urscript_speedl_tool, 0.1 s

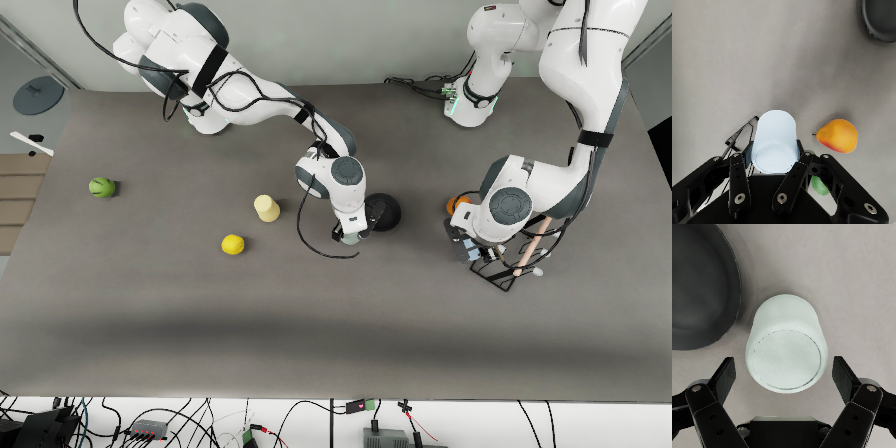R 3 872 309, 0 100 0, -52 0 -86, 88. L 394 822 229, 26 96 7, -26 0 97, 68. Camera 936, -4 94 34, 100 4 0

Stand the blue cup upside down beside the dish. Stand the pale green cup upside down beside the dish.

speedl(in_tool([-0.097, 0.019, -0.115, 0.04, -0.09, 0.24]), a=5) # right
rq_move(1) # right
speedl(in_tool([0.058, 0.110, -0.014, 0.05, -0.01, 0.16]), a=5) # left
rq_move(174) # left
